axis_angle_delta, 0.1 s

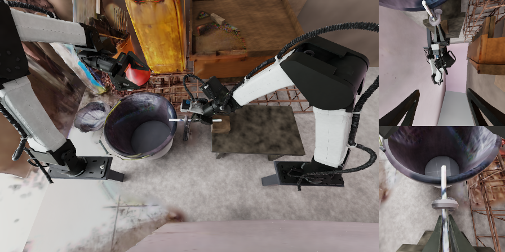R 236 -1 267, -2 63 -78, 100 2 0, 12. L 299 189 462, -23 -94 -25, 97 -24 2, 85. Camera -88 -2 872, 43 3 -90, 3 -100 -1

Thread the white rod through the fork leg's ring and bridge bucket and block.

right position: -0.2 -0.3 -0.7; rotation: -0.79 0.55 -0.27 1.1; gripper: 0.0
left position: 0.0 0.0 0.0; gripper: 8.5
